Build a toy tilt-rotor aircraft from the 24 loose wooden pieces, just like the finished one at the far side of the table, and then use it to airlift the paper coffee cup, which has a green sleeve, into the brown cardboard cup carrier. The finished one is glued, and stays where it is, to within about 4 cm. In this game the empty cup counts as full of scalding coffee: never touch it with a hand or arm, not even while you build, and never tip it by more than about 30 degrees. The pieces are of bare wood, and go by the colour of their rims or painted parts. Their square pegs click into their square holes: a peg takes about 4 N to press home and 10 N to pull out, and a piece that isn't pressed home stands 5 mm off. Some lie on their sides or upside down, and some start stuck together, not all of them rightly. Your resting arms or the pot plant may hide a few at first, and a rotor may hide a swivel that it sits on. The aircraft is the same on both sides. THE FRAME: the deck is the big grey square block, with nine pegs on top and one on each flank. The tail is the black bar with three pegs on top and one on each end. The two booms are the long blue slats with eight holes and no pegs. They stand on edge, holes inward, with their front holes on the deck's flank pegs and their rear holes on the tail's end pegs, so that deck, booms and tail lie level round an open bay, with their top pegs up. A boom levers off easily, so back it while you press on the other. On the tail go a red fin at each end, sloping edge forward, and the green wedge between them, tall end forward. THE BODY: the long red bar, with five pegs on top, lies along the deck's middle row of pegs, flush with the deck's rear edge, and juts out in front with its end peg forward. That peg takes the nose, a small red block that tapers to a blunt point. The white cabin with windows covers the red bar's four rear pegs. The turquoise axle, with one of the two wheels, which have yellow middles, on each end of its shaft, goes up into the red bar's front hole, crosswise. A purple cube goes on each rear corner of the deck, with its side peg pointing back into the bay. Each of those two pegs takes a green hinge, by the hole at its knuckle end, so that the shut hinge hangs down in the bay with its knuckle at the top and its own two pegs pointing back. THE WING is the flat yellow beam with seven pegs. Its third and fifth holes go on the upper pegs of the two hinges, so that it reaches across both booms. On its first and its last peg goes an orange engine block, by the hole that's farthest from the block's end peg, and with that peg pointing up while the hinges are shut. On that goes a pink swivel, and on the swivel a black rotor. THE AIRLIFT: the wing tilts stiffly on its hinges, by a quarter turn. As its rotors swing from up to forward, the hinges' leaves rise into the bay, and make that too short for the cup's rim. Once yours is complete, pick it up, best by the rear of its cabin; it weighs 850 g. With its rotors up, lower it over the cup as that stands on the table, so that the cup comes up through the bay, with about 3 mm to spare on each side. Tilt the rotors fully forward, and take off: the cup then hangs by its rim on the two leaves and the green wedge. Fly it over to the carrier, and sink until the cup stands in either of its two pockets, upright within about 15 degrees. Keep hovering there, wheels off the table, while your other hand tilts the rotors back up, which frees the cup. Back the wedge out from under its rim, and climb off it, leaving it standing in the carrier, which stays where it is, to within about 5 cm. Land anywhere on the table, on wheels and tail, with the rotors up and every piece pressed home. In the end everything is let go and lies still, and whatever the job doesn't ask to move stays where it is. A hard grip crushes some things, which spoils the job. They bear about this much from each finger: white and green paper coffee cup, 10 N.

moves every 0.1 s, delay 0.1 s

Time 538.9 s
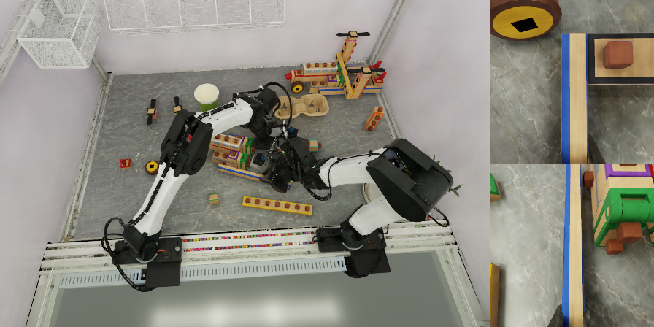C562 R511706345433571522530499595015 L526709374548586486471500404016

R500500504
R499499504
R499498504
R499498505
R500496510501501500490
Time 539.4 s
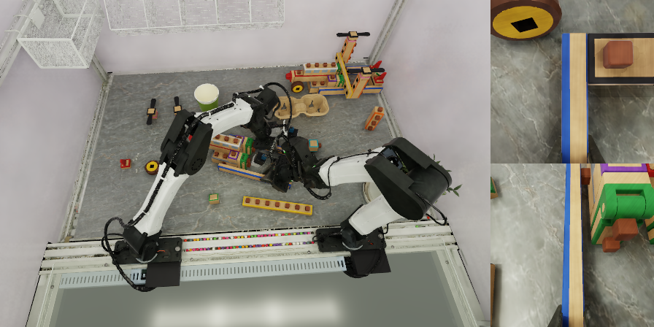C562 R512707346433571522529499596015 L526709374548586486471500404016

R501494515503503500490
R501494514503503500490
R502493517504504500490
R502492520505506499490
R503491523506507499490
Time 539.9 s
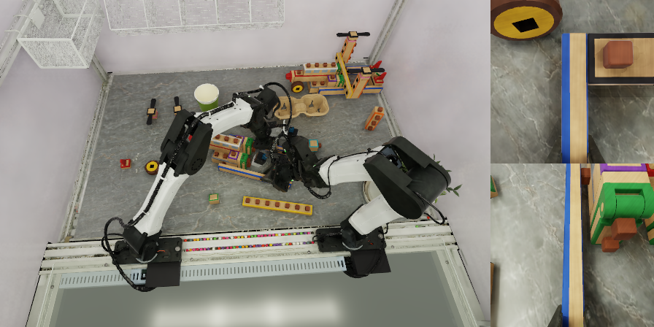C562 R512707346432571521529499596015 L526709374548586486472500404016

R502490523506507499490
R502491523506506500490
R502491523506506500490
R502492523506506500490
R502493522506506499490
R502493522506506499490
